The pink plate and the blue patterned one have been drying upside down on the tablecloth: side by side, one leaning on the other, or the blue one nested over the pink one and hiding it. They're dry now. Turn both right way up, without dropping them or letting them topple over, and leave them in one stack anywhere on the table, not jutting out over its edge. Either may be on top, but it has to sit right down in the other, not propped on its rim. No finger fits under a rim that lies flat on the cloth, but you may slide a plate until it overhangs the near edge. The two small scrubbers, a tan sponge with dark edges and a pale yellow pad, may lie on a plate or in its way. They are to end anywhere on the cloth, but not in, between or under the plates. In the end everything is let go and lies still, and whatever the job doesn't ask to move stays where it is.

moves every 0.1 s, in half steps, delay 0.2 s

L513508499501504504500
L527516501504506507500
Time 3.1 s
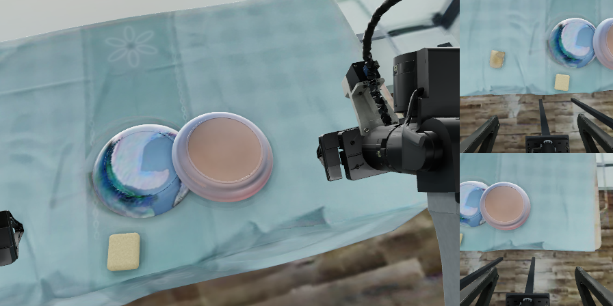C561 R547624324488585551597500524093 L415628291489588546597500522094

L550530500506512514500
L560532501512512522500
L558528502516510525500
L552526509520508526500
L548528514520506526500
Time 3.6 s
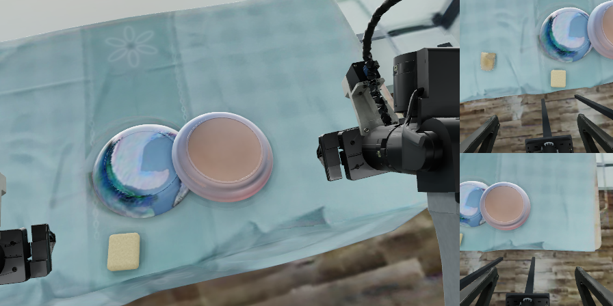C561 R547624324488585551597500524093 L427636290490587547599507509094

L552532515519506528500
L530516513517500521500
L527514514521498523500
L532518513523500523500
L551530510521506527500
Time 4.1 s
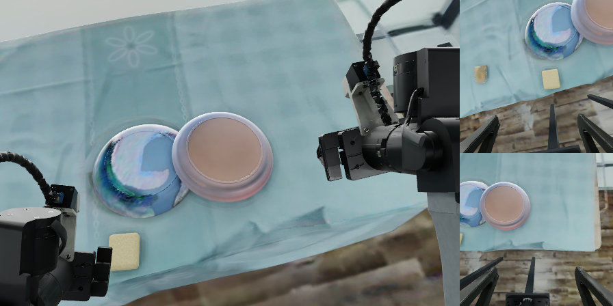C561 R547624324488585551597500524093 L440644291483582554598521499094

R494506507 L555532512521508527495
R488512513 L552528515523504527495
R484518518 L548526516526504526500
R467530534498498499500 L549528516525504528500
R457540550 L549530518525504528500
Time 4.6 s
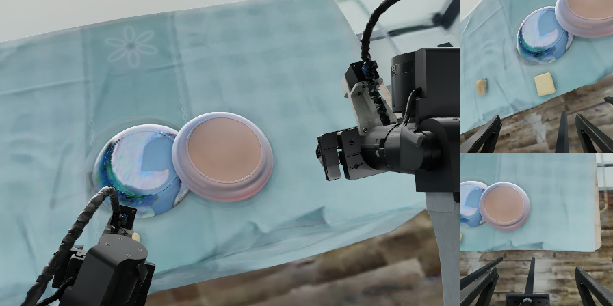C561 R546626324488585551597500524093 L455653290480575563591538485089

R452546557496498499500 L547528518524504526500
R453550562 L545526517524506524500
R453546563500502500500 L543522516524506524500
R448546564500502500500 L546522515524508524500
R462534552 L532512513522504519500
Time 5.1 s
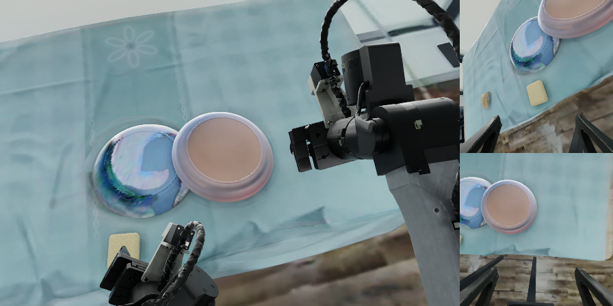C561 R536635333486587547596500528093 L468663291476565572581554478089

R462536554502502501500 L530514513520504518495
R458538552502502501500 L534514512521506521495
R448546560500500500500 L545524511520510524500
R457542548 L531520507517508521500
R459540551499500498500 L530516511517510521500
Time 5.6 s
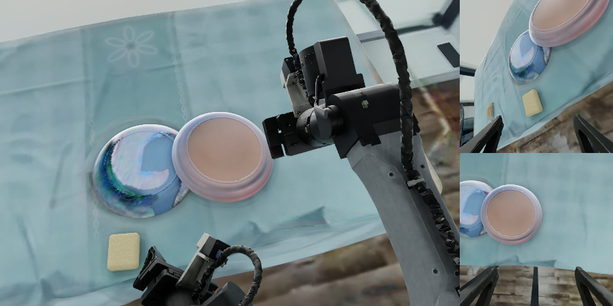C561 R527642342486588545595500530093 L478669292476556579572565476085

R457534554 L532514511519512522500
R447538562502500499500 L543522510520514526500
R456528552 L531518507516510523500
R457524554504500501500 L531516507516510523500
R454522558 L533514509518512524500
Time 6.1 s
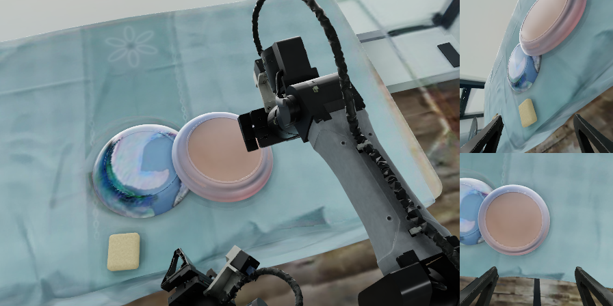C561 R519653351487590541595500532093 L486676293477549584560575473085

R444530565504498501500 L539522509520516526500
R454530551 L529516506516512523500
R455532549 L529512508517512521500
R454530553502500501500 L535510510519512522500
R445534563502498501500 L540520507520514526500
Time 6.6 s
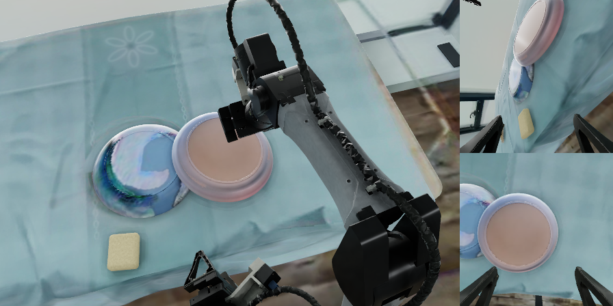C561 R511661359486591540594500534093 L494681294481541589548583472085

R453532549 L530516504516512523500
R456538546 L529514506516512523494
R453538547498498499500 L531512509518514524494
R444538557 L538520507520516526500
R445546553496498499500 L540526505518518530500
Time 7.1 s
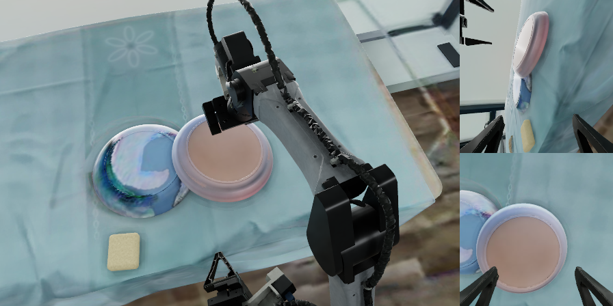C561 R502667370485591540594500535093 L501687295486532594533591474079

R456548537493498496500 L540518507520518526500
R465542527493498496500 L535508508519514520500
R477532514493500496500 L525498507517510513500
R483526508493500496500 L524496505515508513500
R486522504495500496500 L520500504513508512500
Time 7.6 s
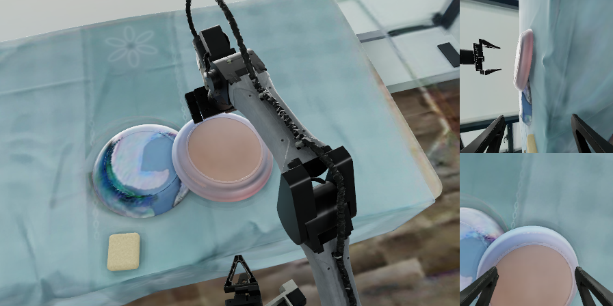C561 R493674380484590539593500538093 L508695295494524597513597477079

R488524505495500496500 L516508502511508513500
R489526501493500496500 L514508502511508512500
R491524502495500496500 L510502501509506507500
R492522498495502496500 L512502501507506506500
R495520495495502496500 L512504501507506506500
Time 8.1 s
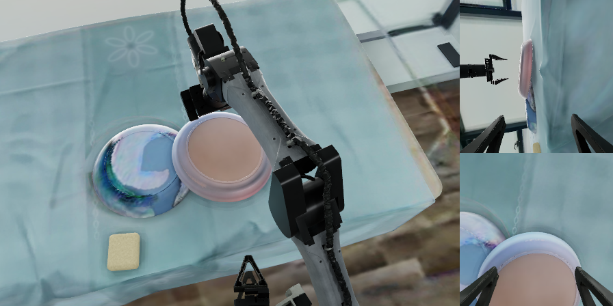C561 R491676382484591539592500538093 L511697296498518598504598482079

R495518496495500496500 L513512499506506508500
R495518496495500496500 L513512499505506505500
R497518497495500496500 L513504499503506503500
R497518495495500496500 L515496500
R497516495495500496500 L513498499
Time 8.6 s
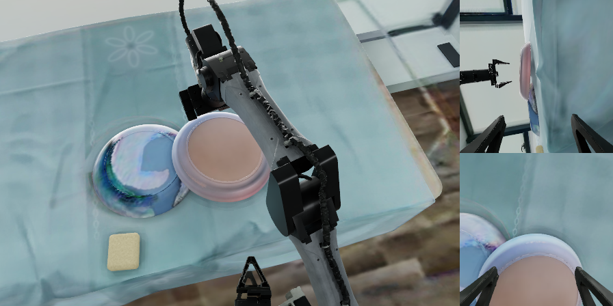C561 R490676382484591539593500538093 L512698296499515599498599484079

R497516495 L510500501
R497516495 L510502501
R498516493 L511502499
R497516495 L508504500
R497516495 L508504500
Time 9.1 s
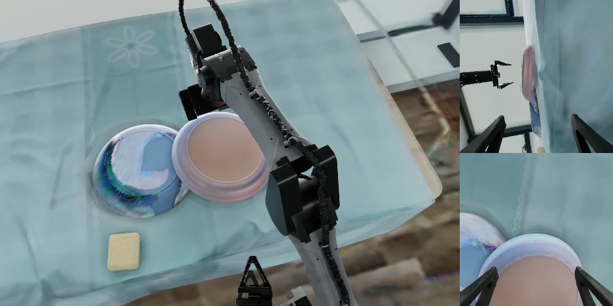C561 R490676382484591539593500538093 L512698296500515599498599485079

R497516495 L508504500
R497516495 L508504500
R497516495 L508504500
R497516495 L508504500
R497514495 L506504500
R499512496 L504502499
R499510496
R499510498
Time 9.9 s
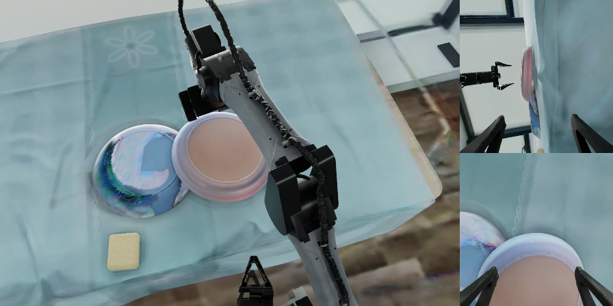C561 R490677382484591538592500538093 L513698296501515599498599485079

R499510498
R499510498
R499510498
R499510496
R499510496
R499510496
R499510496
R499510496
R499510496
R499510498
R493516509500500500500
R490522520504500501500
R480534542510500503500
R470542562515500506500
R473530557517500507500
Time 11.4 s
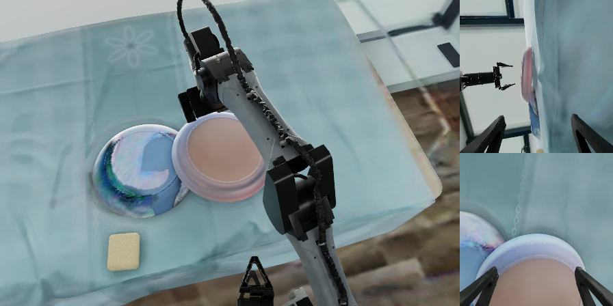C561 R489680383485592537592500538093 L513698296501515599499599485079

R477540550515500506500
R479544546513500506500
R481558545511500505500
R486576535506500502500
R493562519
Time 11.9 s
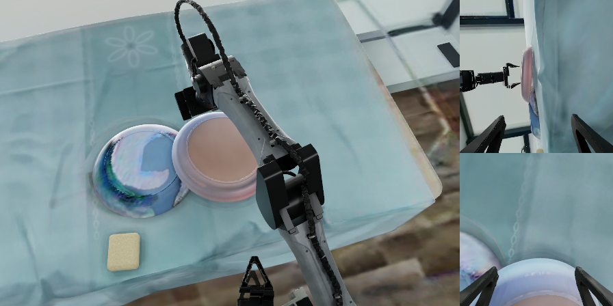C561 R485690392482588543592500538093 L513698296501515599499599485079

R498542508506500502500
R505522491506500502500
R517506470
R530506440493498494500
R537510423488496490500
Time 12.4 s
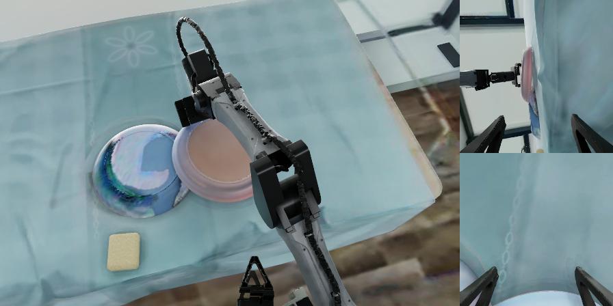C561 R484698393480586547593502537093 L513698296501515599499599485079

R540512412482496489500
R542516404479496488500
R530512425482496489500
R528504423484496491500
R527498418483496493500
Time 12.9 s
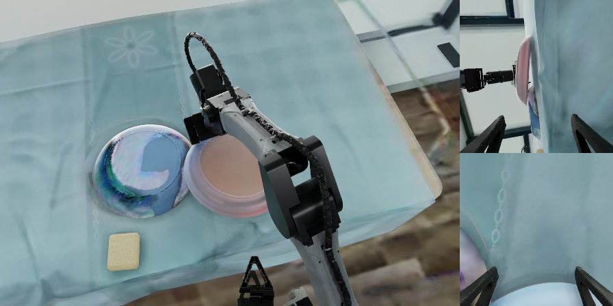C561 R492701379486591539593499537093 L513698296501515599499599485079

R522490429487496496500
R526492424485496496500
R529496421483498495500
R528498425483498495500
R528500425481500495500
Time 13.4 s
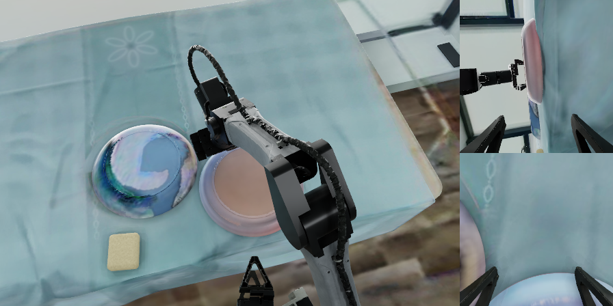C561 R496701368488593534593498538093 L513698296501515599499599485079

R524502430481500495500
R525502428480500496500
R523502434480500496500
R520502437482500497500
R518502443484500498500
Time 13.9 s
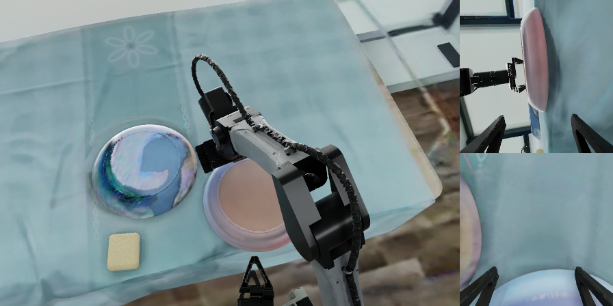C561 R499701360491595529592497538093 L513698296501515599499599485079

R516502444484500498500
R515502448484500498500
R514500452484500499500
R514498452485500500500
R514498450485500500500
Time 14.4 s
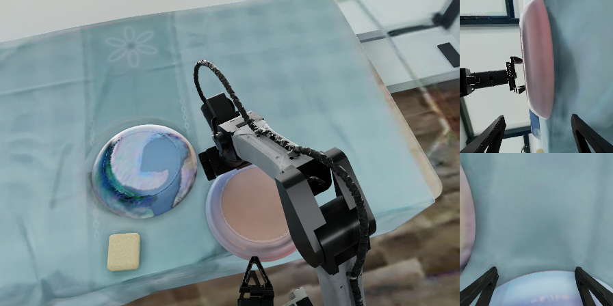C561 R501702356493596526592497538093 L513698296501515599499599485079

R513498456485500500500
R509498461487500501500
R507498467487500501500
R505498466489500501500
R505498466489500501500
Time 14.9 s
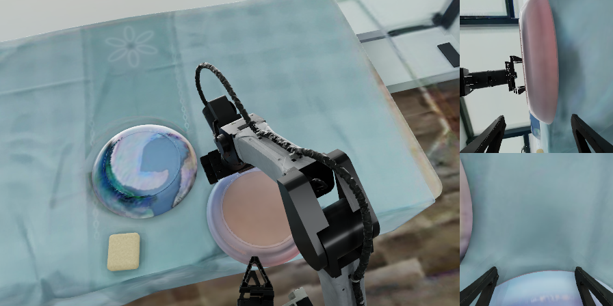C561 R502702354493597524592497538093 L513698296501515599499599485079

R507498467489500501500
R507498469489500501500
R505496468489500501500
R504496470489500501500
R506496471489500501500
R504496470489500501500
R504496470489500501500
R504496470489500501500
R506496471489500501500
R504496470489500501500
R506496473489500501500
R505496476492500500500
R504496478494500500500
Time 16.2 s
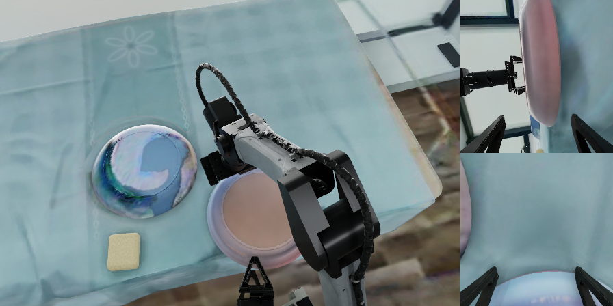C561 R502702353493597523592498538093 L513698296501515599499599485079

R504496478494500500500
R504496478494500500500
R504496480494500500500
R504496480494500500500
R504496480494500500500
R504496480494500500500
R504496480494500500500
R503496482
R501496488
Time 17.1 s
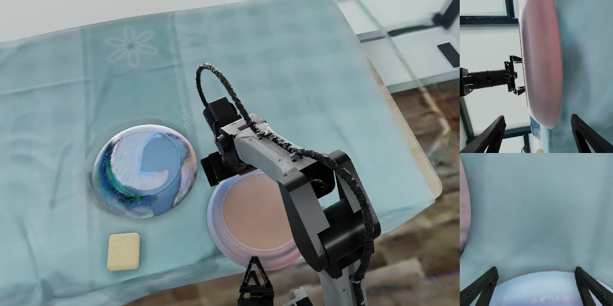C561 R503702352493598521592498538093 L513698296501515599499599485079

R500498494
hold
hold
hold
R497498503
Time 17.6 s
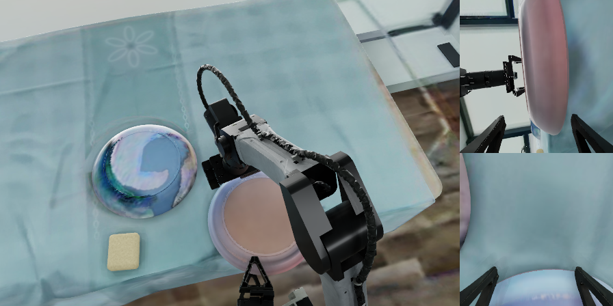C561 R503702350493598519592499538093 L513698296501515599499599485079

R494492515 L510502501500506500495
R490486526 L520504504500512500495
R484460541 L527506514500516500489
R480440555 L530504525500516500491
R485452552 L526500524501514498495
R508454531501502498500 L513498529501508498494
R527456514499504496500 L505498526501504498494
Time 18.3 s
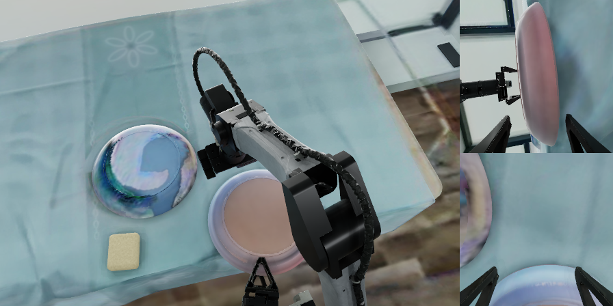C561 R500691355491597521592500538093 L518699298509515598497599485066

R528462510 L502500523
R551460510504508499500 L501494517
R569454513512510501500 L499488512
R585452510516512502500 L498482508
R590456507518512501500 L497466510500500500494
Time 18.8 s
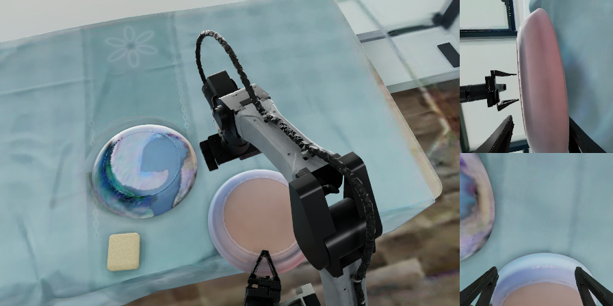C561 R506687353494599516594500535093 L519699300511515598497599485060

R584464512520512502500 L497448510500500500494
R584472513520510502500 L497432512
R562478522520506502500 L493442510
R562476524520506502500 L490446512500498500493
R566474523521506500500 L488446513499498502493
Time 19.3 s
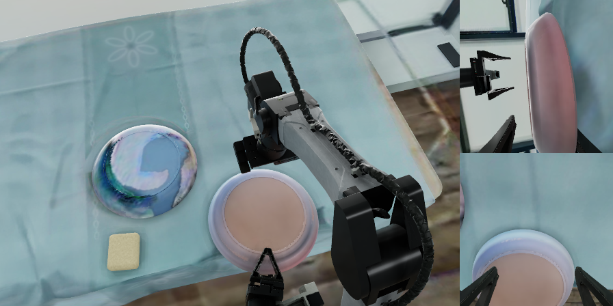C561 R524681347496598519597499525093 L520692301512515598498599485055

R579472516521508500500 L489436516
R567474521521506500500 L490442514
R567472521521506500500 L491442518502498501486
R567474519521506500500 L492444521501498502486
R580474512521508500500 L493434525502498501492
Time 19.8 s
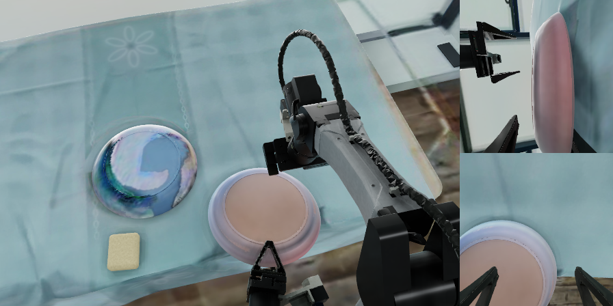C561 R538678345497597524599499517093 L520684302512516598497599485039

R568474517519506499500 L496436522
R567472519519506499500 L500428529501498496472
R572474518519504499500 L500428535501500496472
R582476511519506499500 L501422542501500498481
R571476514518506497500 L498446530499500502484
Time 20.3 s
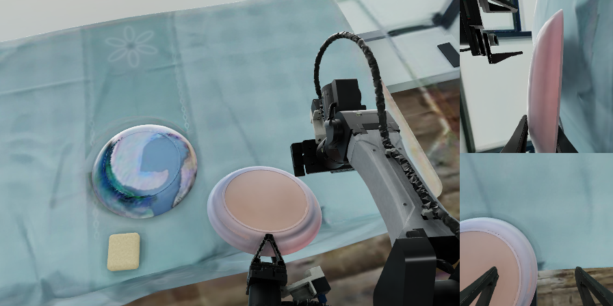C561 R550675342498596528600499510093 L520675306511514598498599486024

R568474515520504497500 L499458533496502507480
R573474515520504497500 L500464537495504509482
R587474510520506497500 L501458546493504510483
R575474515518506495500 L500470537493504510484
R571474514518504495500 L502478536490506512487
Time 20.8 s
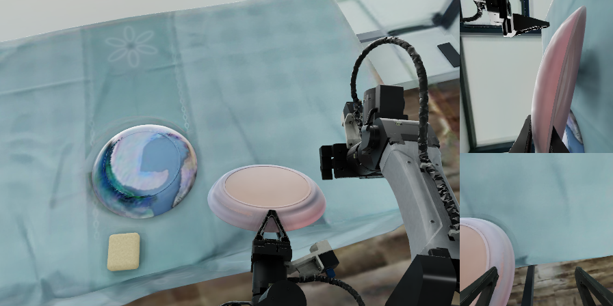C561 R565673338499595532600500501093 L520662315509510599503599490013

R575474513518504495500 L505490535487508515491
R587472508518504495500 L505492541484510518493
R578474512518504495500 L502492538488508513493
R573472513518502495500 L496470536491506510493
R578468512518502495500 L495446534494502507493
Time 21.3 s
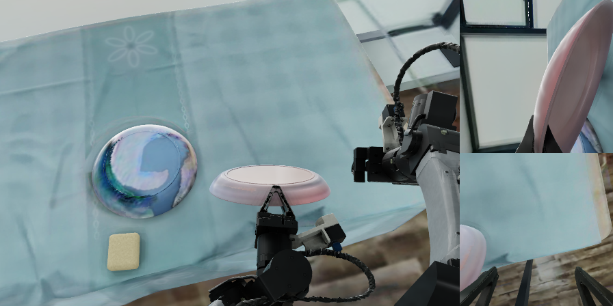C561 R580670335502593535600501492093 L522654323510512599500599488007

R588464513521504493500 L495424534496502505493
R601460512521508491500 L491402531
R598458513519506491500 L489380524
R580464517517502492500 L490384514507498491493
R565472519514500494500 L488394507510498486493
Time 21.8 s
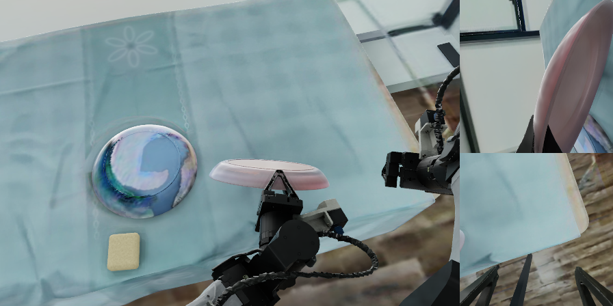C561 R594667332504591540599502485093 L524651328511520597491598481007

R543486518510496495500 L484416504508494465493
R530490519508496494500 L485432502504490443493
R525490522508496494500 L484432504501484401493
R524488524508496494500 L486426504501478367493
R525488522506498493500 L488422505498472339493
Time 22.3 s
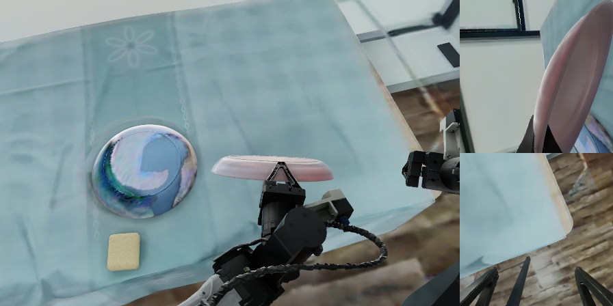C561 R599665331505590543599503483093 L524647328511522597505597477007

R525488522506498493500 L486422506498470325493
R525490522507498491500 L486422506496468318493
R525490522507498491500 L486420506497466314493
R527490522507498491500 L486420506491462312493
R527490522507498491500 L486422506485460311494
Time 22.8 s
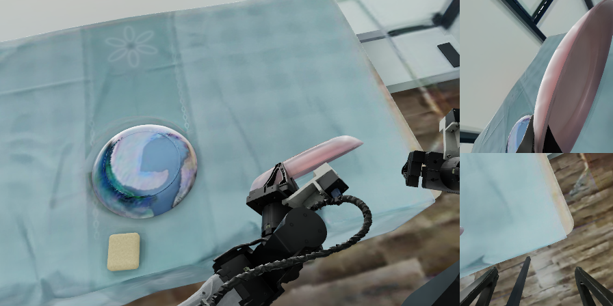C561 R599665331504590543599503484093 L524648328511523597580555478007

R525490522507498491500 L486420506481456312493
R527490522507498491500 L486420506477454310494
R527490522507498491500 L484424506476450316493
R527490522507498491500 L482428505472446320493
R525490522507498491500 L473442530474450357493
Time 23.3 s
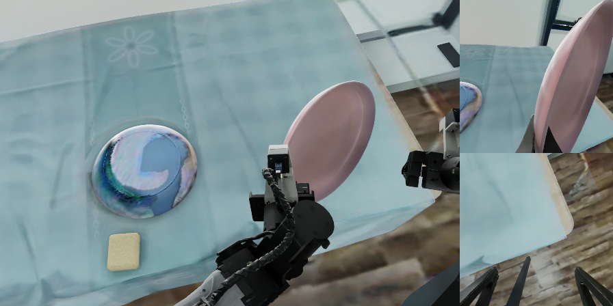C561 R599665331504590543599503484093 L524647329511530595593464501007

R527490522507498491500 L465458557474458393493
R524490519506500493500 L462470568477468427493
R524490519508500494500 L465506571477476450494
R522490519508500494500 L475534566475484464493
R522490517508500494500 L481542565476488468494
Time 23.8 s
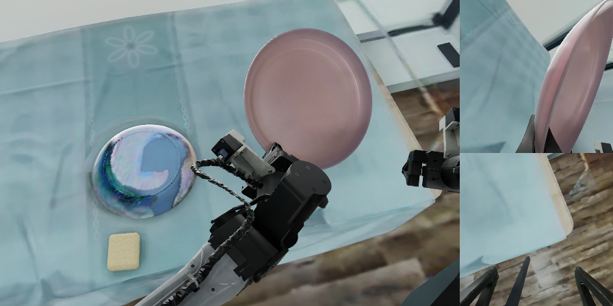C561 R599665332504590543599503485093 L519644338508541591553421531007

R522490519508500494500 L486518548484490475494
R522490519508500494500 L486508550489490474494
R522490519508500494500 L485504554491490473494
R520490518508500494500 L485510566490488470494
R520490518508500494500 L484506558493488475494
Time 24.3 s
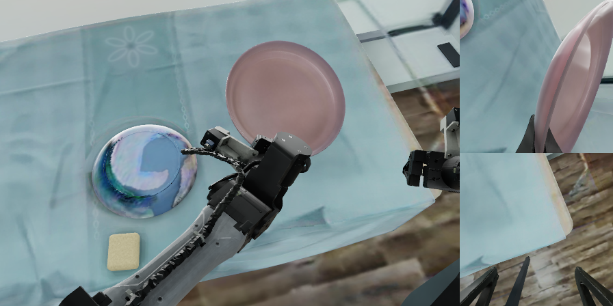C561 R599665331504590543599503484093 L516658347508556582543424548007

R518490518506500493500 L482514555491488479494
R516492517505498495500 L485518554491490479494
R515492515505498495500 L486522563492490477494
R515492515505498495500 L485512554496490478494
R513492512505500495500 L483516553493488479494
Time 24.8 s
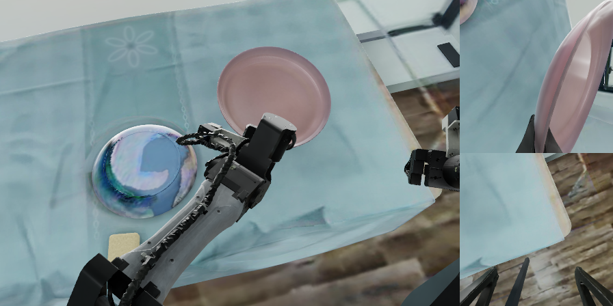C561 R600665332505590544599502484093 L514670356509565575533427560007

R513492512505500495500 L485516552495490480494
R513492512505500495500 L490512557496490478494
R513492512505500495500 L487512552497490480494
R513492512505500495500 L488494540500492485494
R513492512505500495500 L490486535503494488494
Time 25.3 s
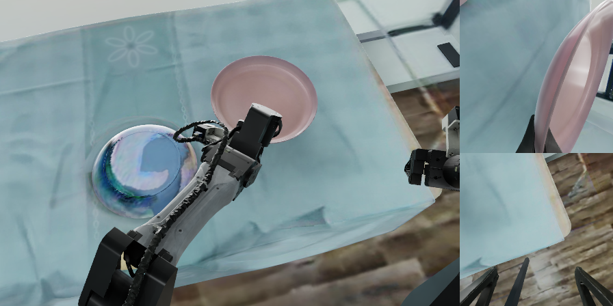C561 R600665332505590544599502484093 L511682364511572569524431568007

R511494512504500495500 L493480531503494488494
R508494509 L496478536506494487494
R505498505 L491482537505494489494
L486484534505494491494
L487482532505494491494
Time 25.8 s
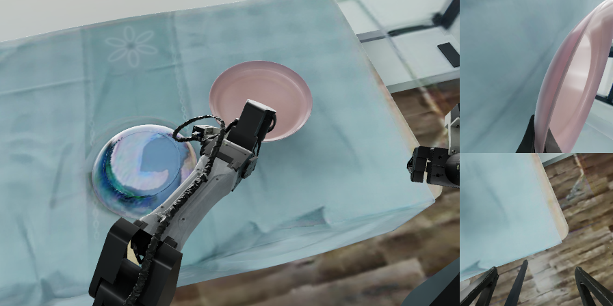C561 R602664334507589546599501484093 L511686367513574566520433572007

L489480530507494491494
L492472529509494492494
L492470529509494492494
L492470529509494492494
L490466528509494492494
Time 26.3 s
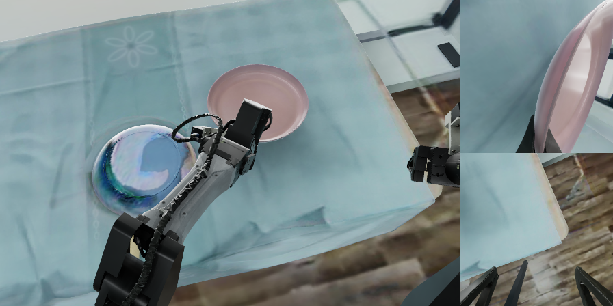C561 R602664334507589546599500484093 L510690368513576563519435574007

L488466526508494494494
L489466524510494495494
L491464524510496495494
L491464523510496495494
L491464523510496495494
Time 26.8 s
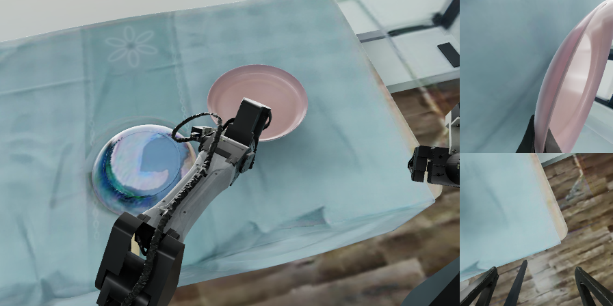C561 R602664334507589546599500484093 L510690369513576563518436574007

L491464524510494495494
L491464524510494495494
L491464524510494495494
L491464524512496495494
L490464522512496495494
L492466521510496495494
L494468521510496495494
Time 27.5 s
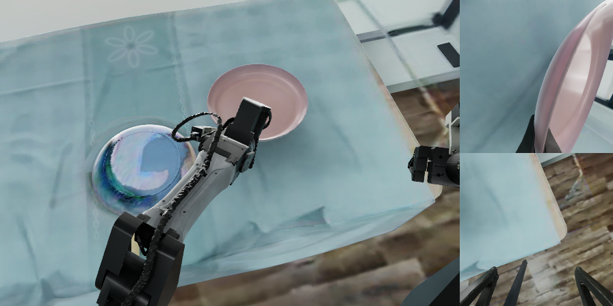C561 R602664334508589545599500484093 L510690369513576563517436574007

L495468519510496495494
L496466520510496495494
L496466520509498496494
L496466520509498496494
L495468517509498496494
L494474515509496496494
L494476515507496496494
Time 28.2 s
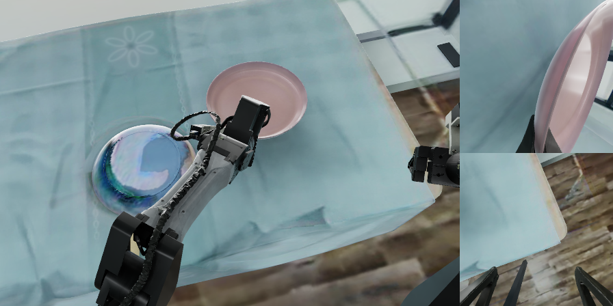C561 R602664334508589545599500484093 L510689370514576564517435574007

L494476515507496496494
L494476515509498496494
L494476515509498498494
L494476515509498498494
L494476515507498496494
R484504491503496497500 L488488520511496499494
R467508484505492491500 L482500526513496499494
R442514471509486484500 L479516531514496502494
R423512463512482479500 L474532532513496504494
R419506462516482473500 L472542532513496506494
R424506466516482471500 L476542524511496505504
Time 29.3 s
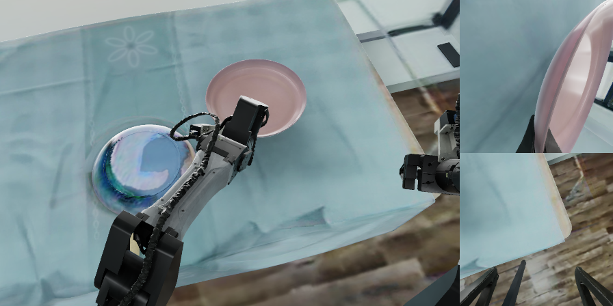C561 R594667330509588548599496490093 L509691372514574566515433572007

R430510470516482471500 L479534521509496505500
R432516470515484471500 L484524520510498503500
R458512480510490478500 L486506519512498503500
R459512478513490477500 L485510510507498504514
R453514476513490475500 L482520503501498504500
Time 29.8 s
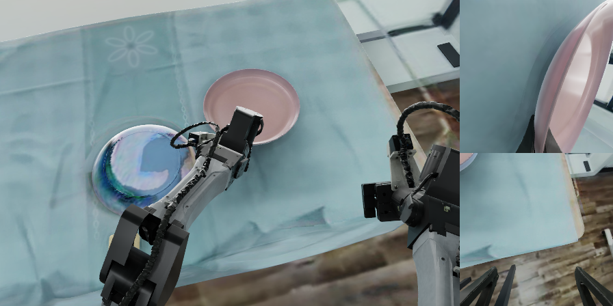C561 R577669323514581557598480505093 L508701373513574566516433572007

R435522465514488473500 L481532495496498507496
R431518464516486473495 L480536490491498508504
R441518465516492471495 L480536490490498507508
R500500500500500500500 L500500500500500500508
R500500500500500500500 L500500500
